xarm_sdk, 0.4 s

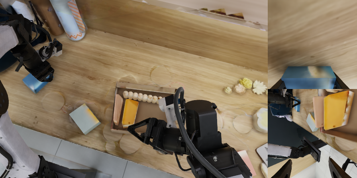R 205 11 152, 1 85 -53, 3 -53 -85, 65. L 339 427 15, -2 0 -100, -39 -92 1, 68. Camera 110 -4 704, 36 11 -93, 29 -96 0
right.set_servo_cartesian([205.2, 11.5, 152.0, -122.0, -1.6, 0.4])
right.set_gripper_position(602)
left.set_servo_cartesian([338.7, 426.7, 14.6, 179.7, 0.8, -23.1])
left.set_gripper_position(627)

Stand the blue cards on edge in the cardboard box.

right.set_servo_cartesian([240.8, 53.8, 166.9, -123.5, -6.1, 5.6])
right.set_gripper_position(597)
left.set_servo_cartesian([346.7, 429.1, 41.7, 181.0, -1.2, -22.2])
left.set_gripper_position(249)
